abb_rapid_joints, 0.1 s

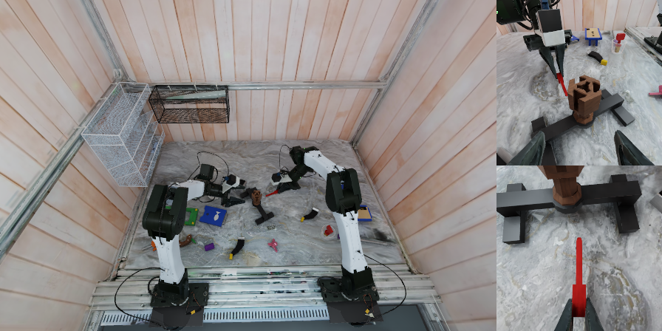R joints 14 139 115 -72 -38 -99, 409 -96 36, -23 59 -77, 93 36 0, 12. L joints -10 113 65 -13 70 61, 359 77 91, -1 -95 -31, -100 2 0, 67. Camera -117 59 880, 63 -1 -78, -2 -100 0
T_ROB_R: MoveAbsJ [13.8,139.2,115.2,-71.7,-38.4,-99.4], vmax, fine, tool0;
T_ROB_R: g_MoveTo 11.5;
T_ROB_L: MoveAbsJ [-10.4,113.5,64.7,-12.9,69.8,60.7], vmax, fine, tool0;
T_ROB_L: g_MoveTo 67.3;

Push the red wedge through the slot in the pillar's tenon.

T_ROB_R: MoveAbsJ [13.3,142.9,118.9,-77.1,-42.4,-105.1], vmax, fine, tool0;
T_ROB_R: g_MoveTo 0.0;
T_ROB_L: MoveAbsJ [-12.3,114.7,64.4,-9.3,71.9,57.8], vmax, fine, tool0;
T_ROB_L: g_MoveTo 66.3;
